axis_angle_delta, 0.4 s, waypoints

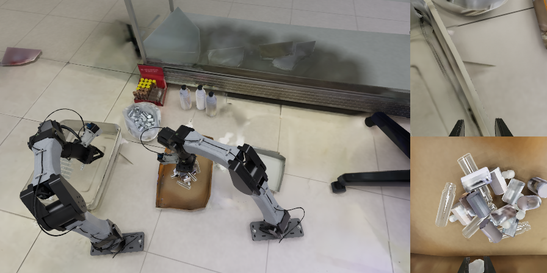R 258 21 96, 0 -1 -100, 98 -20 0, 14. L 325 376 164, 32 -38 -87, -57 -81 15, 29. Camera -143 -40 989, 52 -2 -85, -8 -100 -2

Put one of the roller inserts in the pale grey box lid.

right position: 0.3 -15.3 0.7; rotation: -0.01 0.01 -1.00 12.9; gripper: 0.0
left position: 0.0 0.0 0.0; rotation: 0.05 -0.42 -0.91 0.1; gripper: 2.9
